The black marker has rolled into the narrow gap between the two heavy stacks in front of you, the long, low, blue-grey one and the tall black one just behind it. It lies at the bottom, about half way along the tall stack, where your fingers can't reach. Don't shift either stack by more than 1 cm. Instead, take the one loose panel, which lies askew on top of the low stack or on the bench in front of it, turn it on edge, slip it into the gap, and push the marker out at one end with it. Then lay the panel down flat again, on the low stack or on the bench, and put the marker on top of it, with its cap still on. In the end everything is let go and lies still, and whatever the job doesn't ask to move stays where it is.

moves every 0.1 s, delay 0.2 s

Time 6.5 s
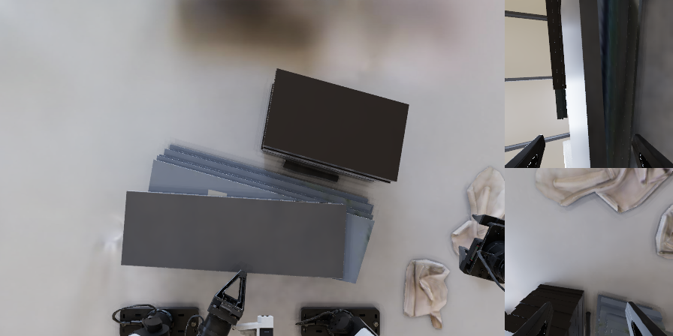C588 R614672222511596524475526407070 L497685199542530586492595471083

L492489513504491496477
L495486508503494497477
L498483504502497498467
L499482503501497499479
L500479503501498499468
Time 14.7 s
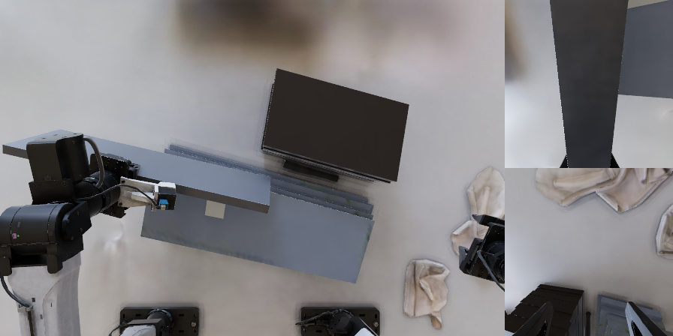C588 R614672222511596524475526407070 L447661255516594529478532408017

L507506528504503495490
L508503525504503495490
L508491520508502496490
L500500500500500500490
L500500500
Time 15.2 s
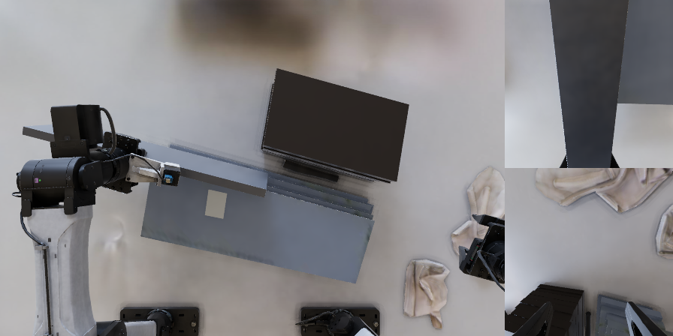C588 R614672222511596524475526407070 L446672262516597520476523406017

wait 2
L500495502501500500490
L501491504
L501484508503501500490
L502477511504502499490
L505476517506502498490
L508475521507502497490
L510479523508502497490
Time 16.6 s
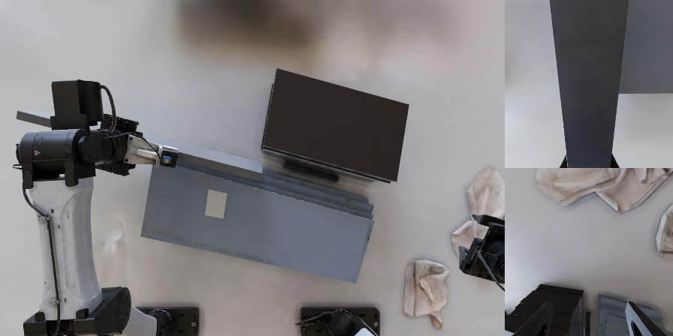C588 R614672222511596524475526407070 L444673269511598516475519405017

L513490511507501495490
L512488510507501495490
L512486509507501495490
L511486508507501495490
L511484508507501495490
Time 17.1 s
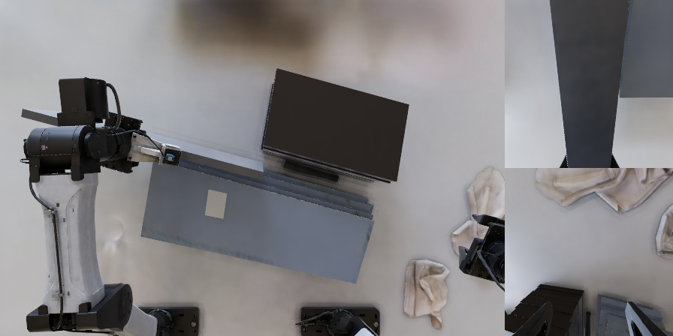C588 R614672222511596524475526407070 L445675270511598515475518405017

L512484508507501495490
L511484507507501495490
L510484506507501495490
L508485505506501495490
L505486503505500496490
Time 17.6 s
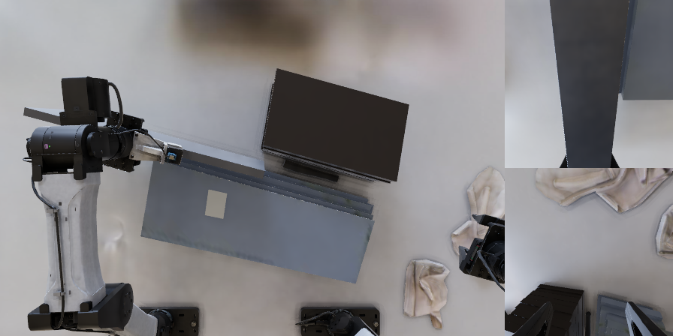C588 R614672222511596524475526407070 L446675271512598517474519405017

L503487501504500498490
L501488500503500499490
L500488500503500500490
L499489499
L499493498
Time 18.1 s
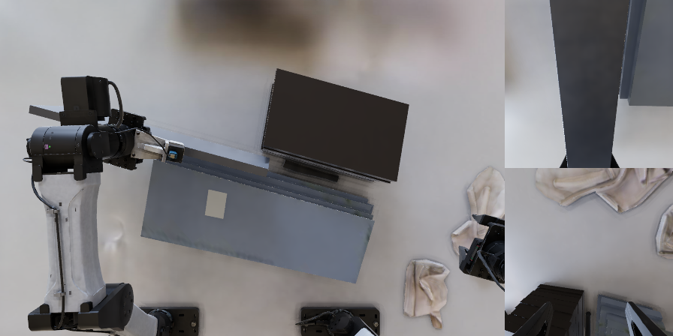C588 R614672222511596524475526407070 L448674272516597519475523406017

L499497498
L499502499
L499505499
L499505500
L499505501
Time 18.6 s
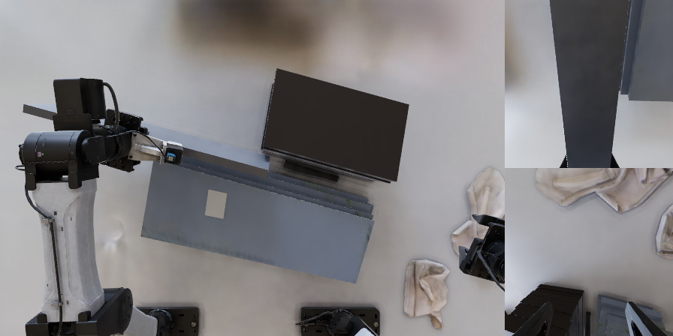C588 R614672222511596524475526407070 L448670272516596522475525407017

L500504501
L500508501
L500512501
L498520501
L498527500
L498527500
L499522501
L500514503504501500490
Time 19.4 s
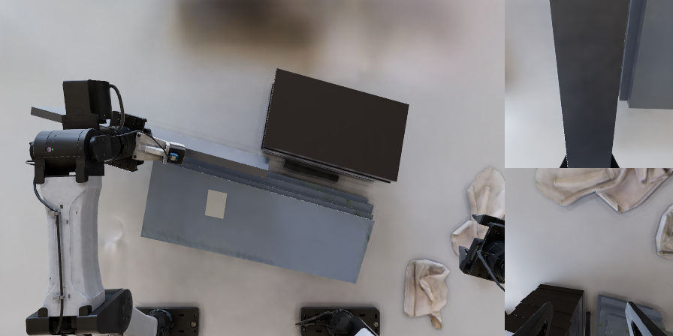C588 R614672222511596524475526407070 L448677271516597519475522406017

L500509504505500500490
L501507503504500500490
L502507502503500500490
L505507499
L509507497
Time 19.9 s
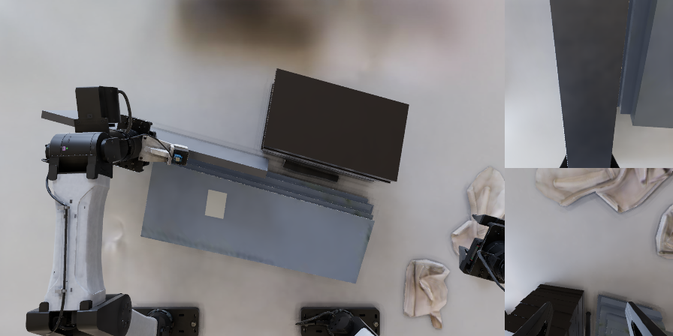C588 R614672222511596524475526407070 L448684272516597520475523406017

L514507494
L519507492
L524507490
L525507489
L528507488
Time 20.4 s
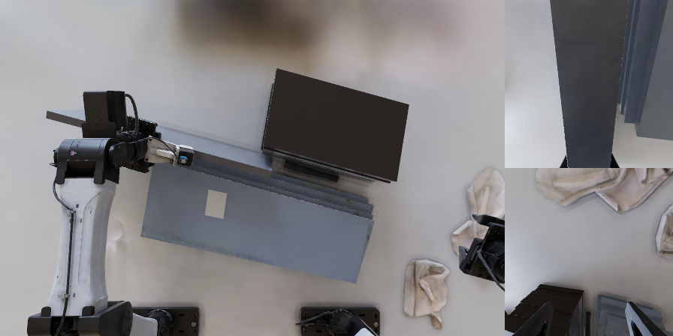C588 R614672222511596524475526407070 L451685272516596523475526407017

L530507487
L538507485
L544507483
L548507482498498502490
L549507482499497502490
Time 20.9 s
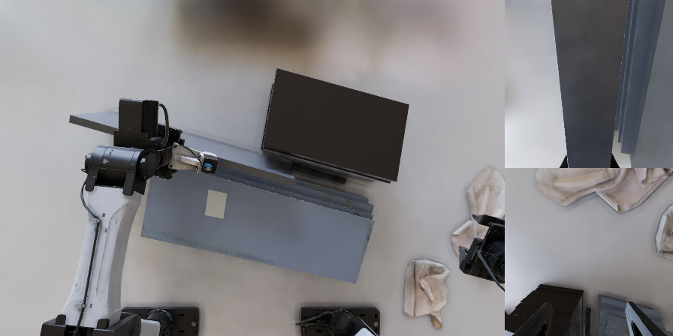C588 R614672222511596524475526407070 L464685268517596522473526407017

L546508484499496502490
L544508485499495502490
L542507487500495503490
L542507489500495502490
L543507490501495503490
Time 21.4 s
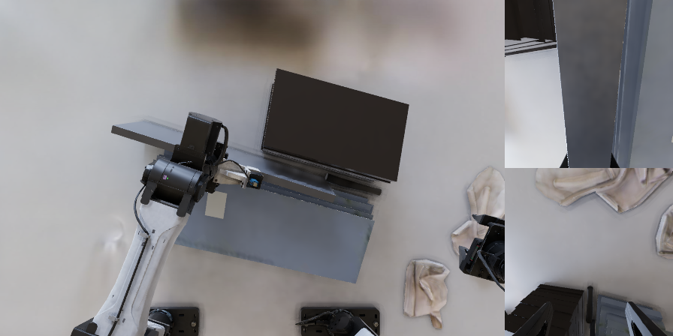C588 R614672222511596524475526407070 L486684261518596520471525408017

L544507492501495503490
L543508495501496503490
L540510498501496504490
L534513500501496504490
L528514502501495505490
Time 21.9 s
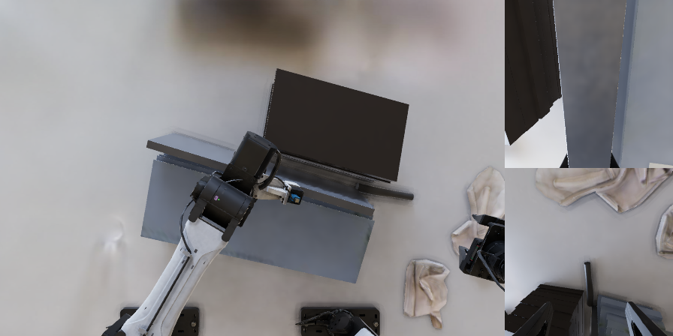C588 R614672222511596524475526407070 L506683254520596520472525407017

L522513504502495506490
L519512505502495506490
L514511507503496505490
L509511508503496505490
L503511511503497505490
